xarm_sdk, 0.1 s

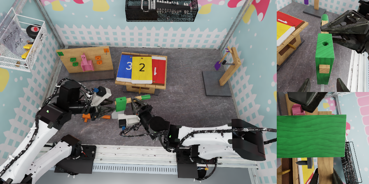R 188 15 255, 83 56 -3, 12 -13 98, 18. L 158 110 253, 27 -84 -47, -93 -36 11, 38. Camera -139 -19 922, 48 2 -87, 4 -100 0
right.set_servo_cartesian([187.5, 14.7, 255.0, 91.5, -10.2, 124.0])
right.set_gripper_position(155)
left.set_servo_cartesian([158.5, 109.5, 252.9, 166.6, -60.9, -57.2])
left.set_gripper_position(333)

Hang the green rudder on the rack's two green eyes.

right.set_gripper_position(0)
left.set_servo_cartesian([160.4, 104.7, 275.3, 172.0, -65.7, -63.6])
left.set_gripper_position(340)
